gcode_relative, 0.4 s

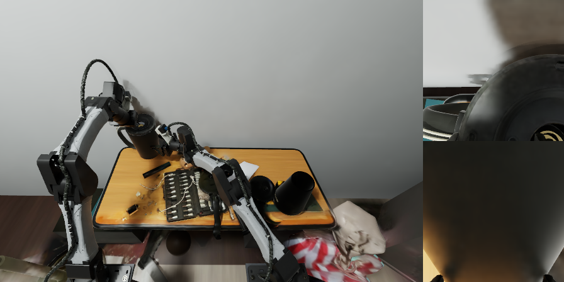R 529 188 100, 33 93 -19, 94 -34 -1, 70. L 554 287 206, 56 0 -83, -1 -100 -1, 52. Camera -73 -58 803, 66 -2 -75, -1 -100 2

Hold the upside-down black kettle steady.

T1 G91 G1 X-3.0 Y0.8 Z-0.6 A-0.1 B0.0 C0.2 S65.3
T2 G91 G1 X-5.6 Y1.6 Z-15.6 A0.4 B2.9 C0.1 S11.8
